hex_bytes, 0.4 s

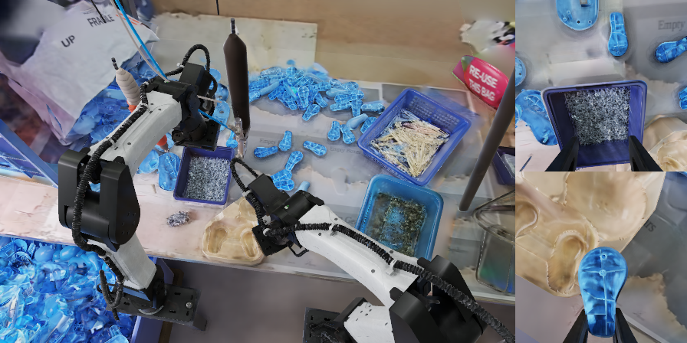R 26 758 245, -12 98 16, 88 3 47, 24. L -145 707 476, 9 97 21, 97 -4 -22, 46. Camera 851, -1 87 49, 100 2 0

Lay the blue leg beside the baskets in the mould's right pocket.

81765E84A7C26F693FDE4A598CA8E081881F7A77E7
